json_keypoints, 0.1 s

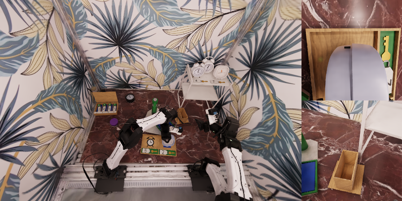R 276 -297 227, 84 34 -42, 37 -93 1, 77. L 199 -74 74, -34 -20 -92, -94 8 32, 60. Camera -94 68 887, 62 -3 -79, -1 -100 3
{"right": {"points": [175.0, -337.0, 277.9, 257.6, -251.5, 226.7, 294.0, -341.7, 227.2]}, "left": {"points": [239.7, -49.9, 184.2, 162.0, -71.1, 86.7, 236.9, -77.8, 60.9]}}

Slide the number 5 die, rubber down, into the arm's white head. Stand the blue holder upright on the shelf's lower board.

{"right": {"points": [175.0, -336.9, 278.0, 257.5, -251.2, 226.7, 294.1, -341.9, 227.3]}, "left": {"points": [250.9, -38.5, 235.0, 172.7, -60.0, 138.0, 248.0, -66.7, 111.7]}}
